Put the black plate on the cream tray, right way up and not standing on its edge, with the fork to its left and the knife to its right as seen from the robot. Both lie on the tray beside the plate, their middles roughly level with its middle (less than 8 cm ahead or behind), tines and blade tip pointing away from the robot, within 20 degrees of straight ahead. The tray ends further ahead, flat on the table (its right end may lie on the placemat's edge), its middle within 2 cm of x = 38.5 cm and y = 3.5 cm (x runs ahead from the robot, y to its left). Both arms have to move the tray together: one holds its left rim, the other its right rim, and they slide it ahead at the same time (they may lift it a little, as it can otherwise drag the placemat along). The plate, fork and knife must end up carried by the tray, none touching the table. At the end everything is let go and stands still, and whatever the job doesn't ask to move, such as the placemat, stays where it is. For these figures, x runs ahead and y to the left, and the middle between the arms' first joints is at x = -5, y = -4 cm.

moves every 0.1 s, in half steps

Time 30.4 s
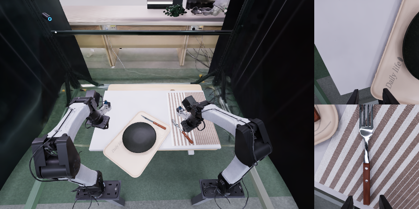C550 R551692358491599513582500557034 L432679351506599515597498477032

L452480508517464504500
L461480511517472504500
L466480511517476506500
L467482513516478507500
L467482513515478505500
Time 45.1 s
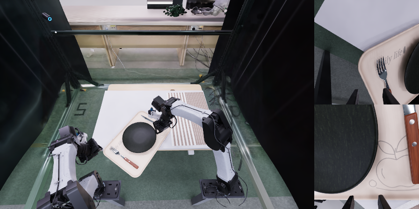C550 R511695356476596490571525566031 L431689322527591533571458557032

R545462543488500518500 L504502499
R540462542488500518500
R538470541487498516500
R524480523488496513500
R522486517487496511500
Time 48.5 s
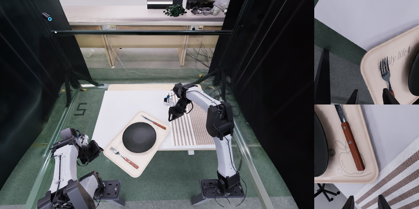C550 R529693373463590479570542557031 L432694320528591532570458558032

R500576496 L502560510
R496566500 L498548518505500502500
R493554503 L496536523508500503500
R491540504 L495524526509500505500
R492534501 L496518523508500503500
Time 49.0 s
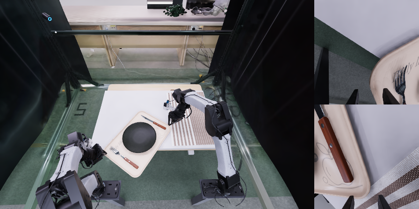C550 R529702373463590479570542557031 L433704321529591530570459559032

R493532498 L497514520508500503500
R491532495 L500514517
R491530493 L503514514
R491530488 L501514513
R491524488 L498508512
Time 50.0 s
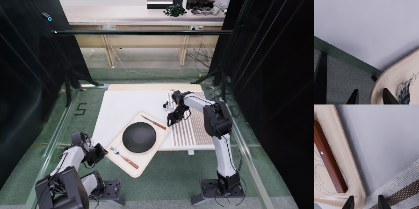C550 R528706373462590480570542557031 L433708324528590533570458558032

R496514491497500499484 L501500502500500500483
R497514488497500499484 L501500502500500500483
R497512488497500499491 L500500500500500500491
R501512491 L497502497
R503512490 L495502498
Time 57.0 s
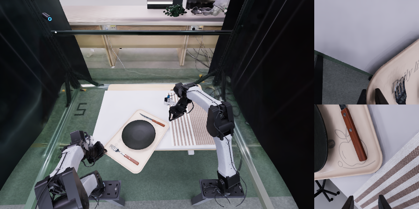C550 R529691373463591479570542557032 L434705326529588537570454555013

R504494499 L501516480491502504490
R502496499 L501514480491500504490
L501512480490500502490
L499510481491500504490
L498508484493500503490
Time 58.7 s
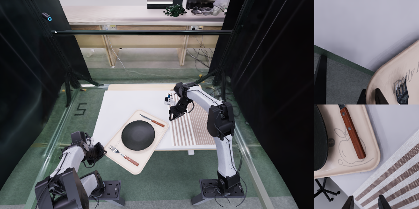C550 R530690373463591479571542557032 L433707325527590535571457555013

hold
hold
R486506518500494500500
R475510536500490500500
R473544536497488499500
R484592515487490494500
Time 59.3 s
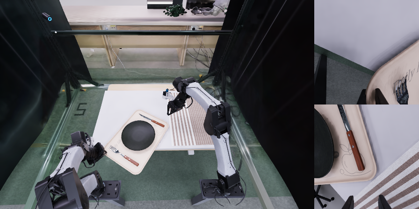C550 R526687381461591485567540562032 L433707325527590534571457556013

R495616487481494490500
R493608483484496493500
R492590484490498495500
R486580486492498497500
R486574486492498497500
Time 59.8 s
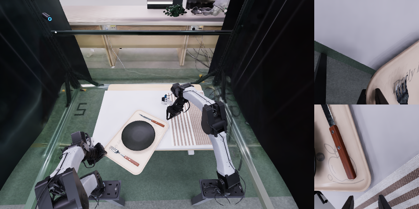C550 R526698380462591481567541562032 L433707324528590534571457557013

R486572486492498497500
R490572485491500495500
R491572482489500494500 L500498504
R495566481489500494500
R495560483489502494500 L500498504
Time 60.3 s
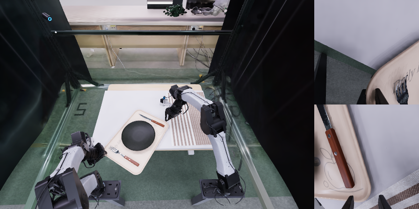C550 R524701380462591482566540564032 L433707324528590533571457557013

R499554481487502494500 L500498504
R500550483487502494500 L500498504
R502550482487502494500 L500498504
R502550482487502494500
R502544482489502494483 L500498504
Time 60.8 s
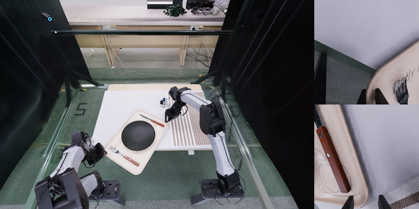C550 R524705379463591479567541562028 L434707324528590533570457557013

R499528487492500497483
R498508494497500499491
R504508500
R504506500
R504506500
R504506500500500496493
R504506500500500496493
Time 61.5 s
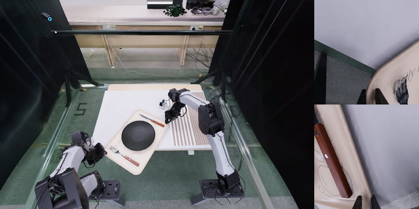C550 R523707378462590477567544560011 L434707324528590533570457557013

R505506502
R508508503
R508508503
R508508503
R508508503501498497491
R508508503501498497490
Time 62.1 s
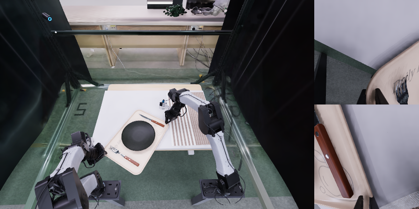C550 R523707378462589476568544559009 L434707324528590533570457557013

R508506503503498497491
R508506503
R508508503503494497492
R508500503504494499492 L499492503
R508494503504494499492 L499486503
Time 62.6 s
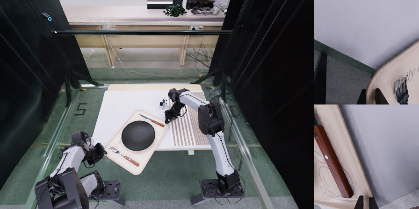C550 R523707378462589476569544558009 L434707324528590533570457557013

R508488503504494499492 L499480503
R506480504504494499492 L499474503
R508474503504492499492 L501472502
R508468503506492498492 L499470503
R507468502506492500493 L496476506505502502490
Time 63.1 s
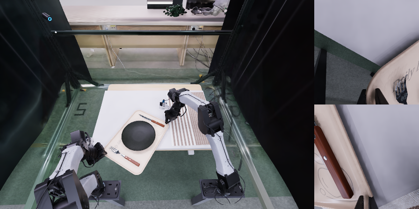C550 R523706377463590475570544557008 L434704323529591530569458559013

R506470504506492500493 L494482511508502503490
R506470504507492502493 L493486514510502505490
R506470504507492502493 L493486516510502505490
R506470504507492502493 L491486516510502505490
R506470504507492502493 L491486516510502505490
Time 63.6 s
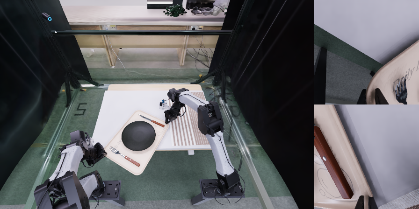C550 R523706377464590475570543557008 L435704322530591530569458559013

R504470505508492503493 L491488516510502505490
R501472504506492504493 L490488519510502505490
R500474504507492506493 L490490519510502505490
R498474505507492506493 L488490520510502505490
R498478505507492506493 L488492520511502506490
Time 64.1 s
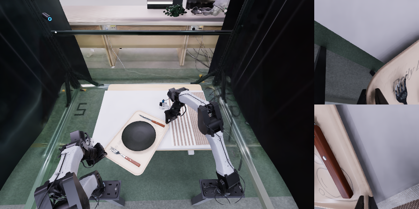C550 R523705377466590475570543558008 L435703322530591529569458559013

R498480505507494506493 L490492519509502505490
R497484503506496504493 L491494516509502505490
R499484503504498505493 L491496514506502504490
R499486503 L492498512506500504490
R498490501 L495498509
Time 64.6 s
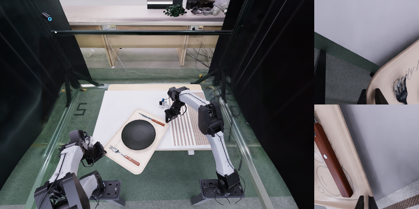C550 R523703378465591477567542561008 L434702324529590532570457556013

R497494499 L495502504
R499500496 L497502499
R498500494 L497504497
R498502494 L499504496
R500502496 L499504496
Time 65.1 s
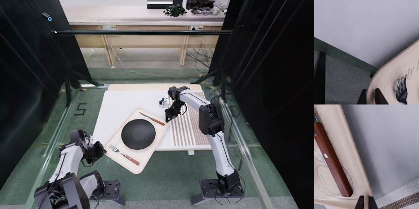C550 R523703378464591477566542562008 L434702324529590533571456555013

R500502494 L499504496
R500502496 L499504496
R500502496 L499502496
R499502496 L499504496
R499502496 L499502496
R503502492497506499493 L496502501498502501490
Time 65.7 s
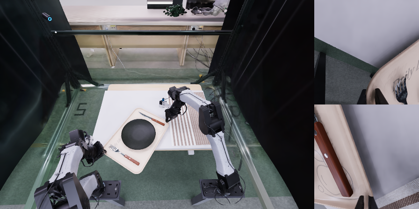C550 R523703378464591478567542562008 L434702324529590533571456555013

R507502486497508499493 L494502507498504501490
R513500480497514499493 L492502518497510499490
R515496479498518501493 L486498531500514500490
R517492478503522501493 L482494546503520501490
R515492479505524502493 L481492555505522502490
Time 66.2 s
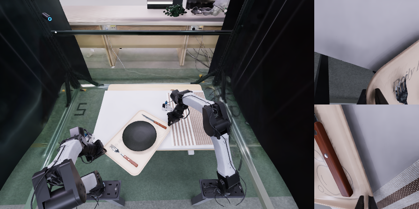C550 R527704371464591478573542554007 L433703327533590527575457550013

R515492479505526502493 L480492559507522502490
R515494479505528502493 L482492563508524503490
R513498478505526502493 L484492562508522503490
R511498479505526502493 L486494562507522502490
R509500479505526502493 L487494561507522502490
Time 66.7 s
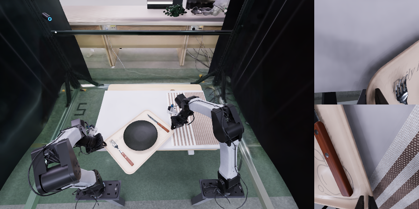C550 R531703364460591485581542542007 L431703336537590521583457537013

R508500477503526501493 L487494561507522502490
R508502476503526501493 L490494558505522502490
R505504479502524499494 L493494552505520502490
R503506481502522499494 L492494546505516502490
R502506493501516497494 L492496533504510500490
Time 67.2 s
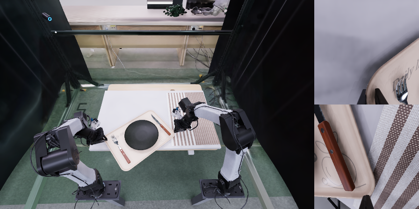C550 R535701358459591493585541532000 L429703344537591517588459526012

R498508494499514498500 L497496529506510498490
R490518497496516500500 L513496521503512492490
R490526491494520500500 L520498518502516488490
R500500500500500500500 L500500500500500500490
R500500500500500500500 L500500500
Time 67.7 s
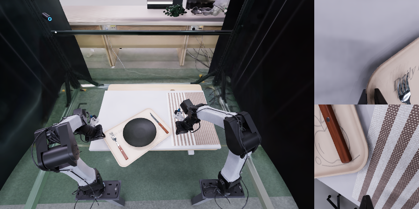C550 R537700355460591493586540532000 L426703349533593519590463524011

R497500508 L505500496
R491508510 L509500494
R489514511498508501500 L512498491498502494490
R488514513496508501500 L513498490497502493490
R488514513496510501500 L515498490497502493490
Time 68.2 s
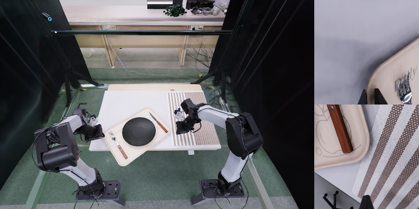C550 R537699354460592493585539535000 L425703349531593520590465525011

R486514514496510501500 L515498490497502493490
R493498514496510501532 L515502490497502493490
R499486513496508501532 L515506490497502493490
R501486513498506501521 L515506490497502493490
R505482507 L515510490497502493490
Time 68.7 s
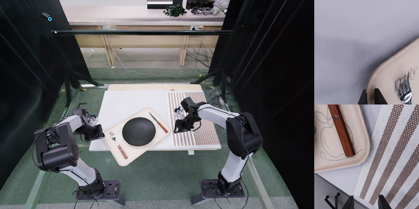C550 R537697356460591495586540533032 L425703349531593520590465525011

R507480502 L515512490497502493490
R507476502 L515514490497502493490
R506474504 L515514490497502493490
R505474502 L515514490497502493490
R505474502 L515514490497502493490
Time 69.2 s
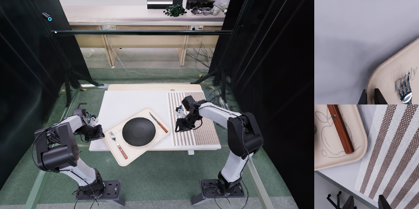C550 R539694356461592493587539531032 L425704349531593520590465524011

R503476501 L515520490497502493490
R501480502 L515524490497502493490
R499484503 L515522490497502493490
R500486504 L515518490494502491490
R498486505 L515516490494502491490
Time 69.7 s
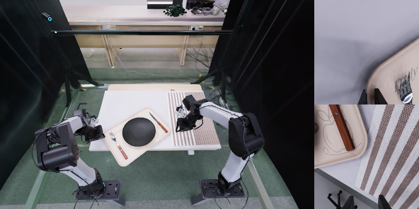C550 R539693355461592493587539530032 L425705349530593521591465524011

R498488505 L515516490494502491490
R498488505 L515516490494502491490
R497492503 L515516490494502491490
R498496501 L515512488494502491490
L516508485494502491490
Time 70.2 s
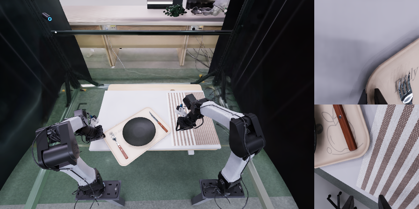C550 R539692356460592494586539531032 L425706350531593522590464524011

L514506486493502494490
L512504487493502494490
L512502487494502496490
L512502487494502496490
L510500487496502495490
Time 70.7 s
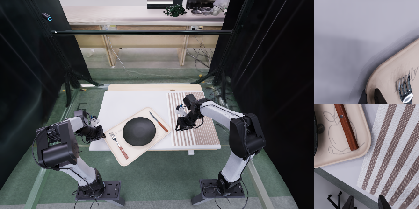C550 R539691356460591494586540531032 L425706350532592521590463524011

L510500487496502495490
L507500491
L504500494
hold
hold
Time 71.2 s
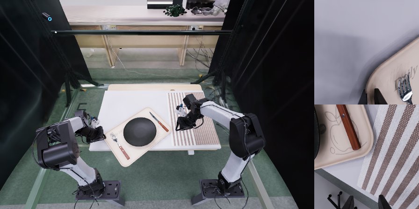C550 R539691356460591494586540531032 L426707348534592519589462525011

hold
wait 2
R490500519498496501500
R479496540498494501500
R467506564496490501500
R461524576494490500500
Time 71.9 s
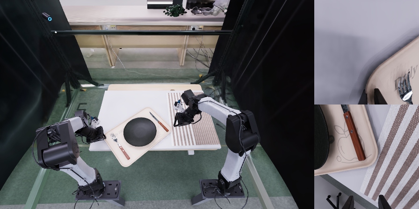C550 R535689364458591495584541535032 L426707348534592519589462524011

R467536564491488499500
R479556534490492497500
R489570511492494497500
R495572498493498498500
R494576496495498498500
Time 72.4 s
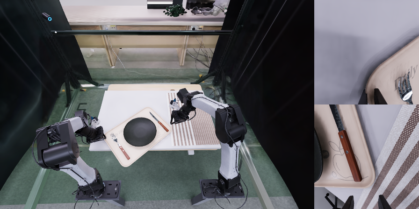C550 R532696370459591491583541536032 L426707348534592519589462524011

R492570497495500498500
R488560498
R488554498
R488552496
R489552494493500498500
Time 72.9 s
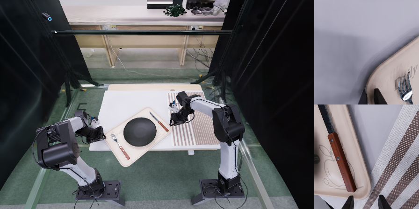C550 R531702371458591492583542537032 L426707348534592519589462524011

R488552492492500497500
R492546490492500497500
R494540490492502497500
R496536489492502497500
R496534489492502497500
